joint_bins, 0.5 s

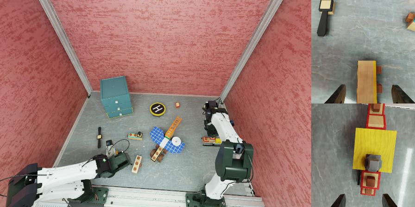R joints -3 101 81 -63 18 79, 347 -376 125, 10 -33 -94, -99 -13 -6, 49. L joints -59 66 31 -44 -39 -73, 187 201 71, 61 20 -77, 31 -95 0, 61. Camera -78 -48 896, 63 3 -77, 6 -100 1

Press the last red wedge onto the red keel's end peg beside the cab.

145 133 139 149 127 75 135 128 128 128 128 128 128 167
